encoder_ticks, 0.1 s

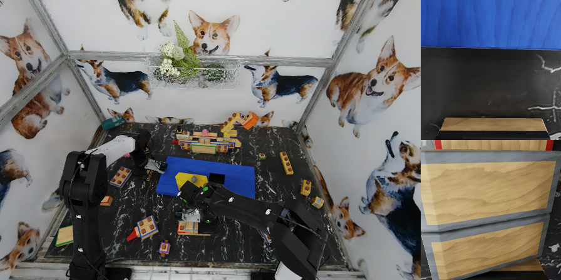R joints 54 100 68 -58 0 -34, 179 -54 57, 0 -1 -100, 100 0 0, 64. L joints -7 126 95 -59 0 88, 411 247 15, 0 -1 -100, -100 8 0, 64. Camera -49 -51 803, 65 0 -76, 2 -100 2
2661,3185,2822,1387,2048,1658,64,1967,3486,3132,1375,2052,3044,64

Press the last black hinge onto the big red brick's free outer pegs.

2661,3184,2823,1389,2049,1659,23,1967,3486,3132,1375,2052,3044,23
